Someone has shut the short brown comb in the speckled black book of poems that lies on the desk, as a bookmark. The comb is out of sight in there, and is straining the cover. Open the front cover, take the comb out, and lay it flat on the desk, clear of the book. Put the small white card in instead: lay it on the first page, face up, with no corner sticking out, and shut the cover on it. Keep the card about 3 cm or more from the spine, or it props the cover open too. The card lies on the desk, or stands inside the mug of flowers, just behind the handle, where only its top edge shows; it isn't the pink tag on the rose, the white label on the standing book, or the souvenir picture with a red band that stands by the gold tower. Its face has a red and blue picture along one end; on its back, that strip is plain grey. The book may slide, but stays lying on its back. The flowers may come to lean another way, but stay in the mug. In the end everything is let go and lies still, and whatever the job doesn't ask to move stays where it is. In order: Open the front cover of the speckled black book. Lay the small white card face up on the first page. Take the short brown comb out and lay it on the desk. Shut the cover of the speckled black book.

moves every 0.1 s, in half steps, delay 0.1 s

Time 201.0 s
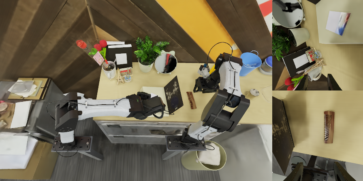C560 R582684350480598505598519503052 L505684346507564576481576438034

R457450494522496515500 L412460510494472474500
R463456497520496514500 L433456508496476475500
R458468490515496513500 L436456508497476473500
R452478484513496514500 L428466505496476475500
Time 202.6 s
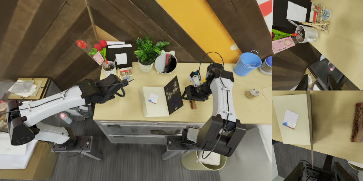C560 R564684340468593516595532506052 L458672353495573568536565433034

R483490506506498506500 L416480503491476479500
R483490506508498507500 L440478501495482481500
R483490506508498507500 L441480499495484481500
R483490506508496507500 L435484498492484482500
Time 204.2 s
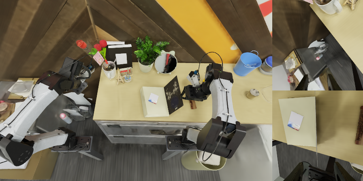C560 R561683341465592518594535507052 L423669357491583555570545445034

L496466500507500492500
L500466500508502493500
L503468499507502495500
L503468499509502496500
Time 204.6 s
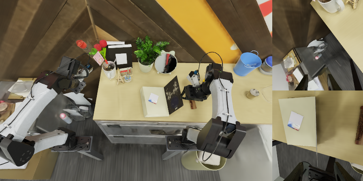C560 R561683341465592518594535507052 L422669357491584554572543445034

L503468499509502496500
L503468499509502496500
L503472499506502497500
L503484499
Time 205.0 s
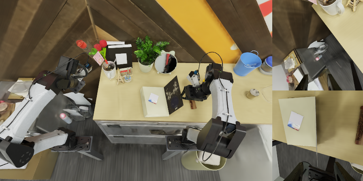C560 R561683341465592518594535507052 L422666357492582557572544446034

L503496499
hold
hold
R485522498502502497500
R470542499503502495500
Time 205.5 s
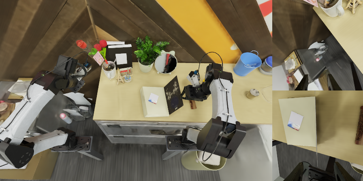C560 R561684341465592519594534508052 L422665357493582557572544446034

R457552494501506494500
R456552493500510491500
R448530491501514478500
R445508492503518467500
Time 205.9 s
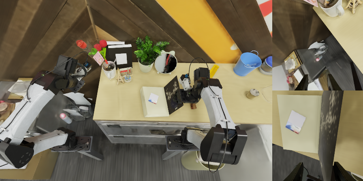C560 R552692341468592522595529515052 L422665357493582557572544446034

R448496498507524458500
R457496503510530453500
R465500513514532451500
R468498523520530449500
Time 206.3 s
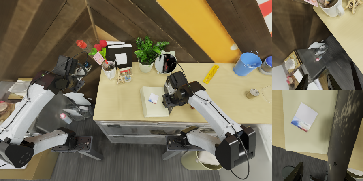C560 R538694337490597523598506520052 L422665357493582557572544446034

R472500530524528449500
R472500530529524449500
R473506528532520451500
R470510529535516453500
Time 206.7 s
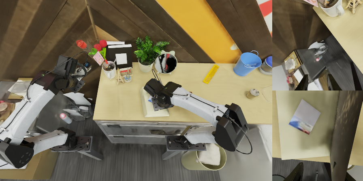C560 R532698337513595529596481518052 L422665357493582557572544446034

R471512527534514455500
R471514527533512454500
R469510526531510462500
R466508527528508470500
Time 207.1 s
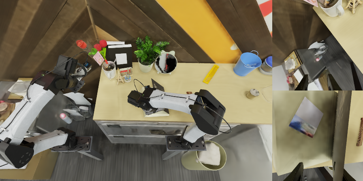C560 R527704337538585537587454515052 L422665357493582557572544446034

R466502524524506482500
R464498523520506488500
R457490519516506495500
R449486517513504498500
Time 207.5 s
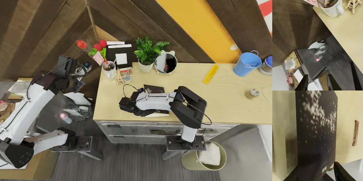C560 R522706337548577542581443512052 L422665357493582557572544446034

R444480514512504500500
R444480514512504500500
R440446517510504506500
R437412522509504512500
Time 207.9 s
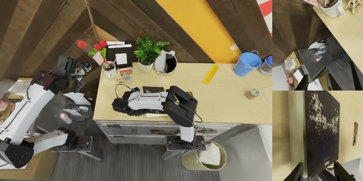C560 R514702338549576543580442511052 L422665357493582557572544446034

R449426522508504514500
R468462516507504511500
R489488507505504503500
R492492507503504502500
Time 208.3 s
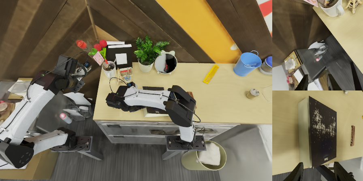C560 R508694339545578544583446510052 L422665357493582557572544446034

R493492508505504503500
R491492508505504503500
R493494508504504500500
R496496507
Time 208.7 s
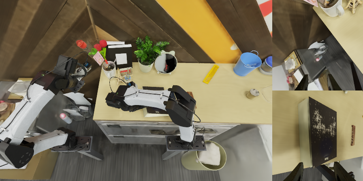C560 R508694340545578544584447508052 L422665357493582557572544446034

R500502504
R500502504
R500500504
R501498503
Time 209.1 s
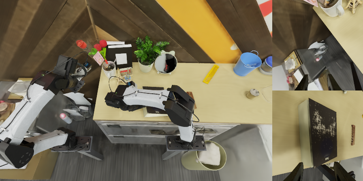C560 R507694340545578544584447507052 L422665357493582557572544446034

hold
hold
hold
hold
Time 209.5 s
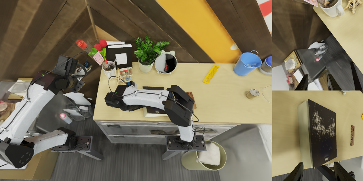C560 R507693340546577544584446507052 L422665357493582557572544446034

hold
hold
hold
hold
